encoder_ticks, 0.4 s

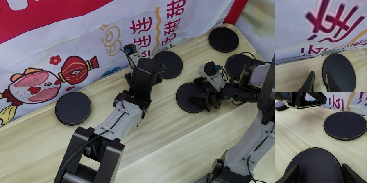R joints -50 112 46 -30 -61 -85, 278 -328 19, 64 61 -47, 61 -77 -18, 74. L joints -51 135 88 13 -13 -38, 420 -223 47, 69 -49 -54, -29 -86 41, 22. Camera 54 5 817, 35 -19 -92, -47 -88 0
1481,3321,2567,1706,1348,1077,74,1470,3579,3054,2191,1903,1618,22

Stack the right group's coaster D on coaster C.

1528,3223,2552,1865,1382,1395,60,1467,3589,3056,2203,1903,1623,22
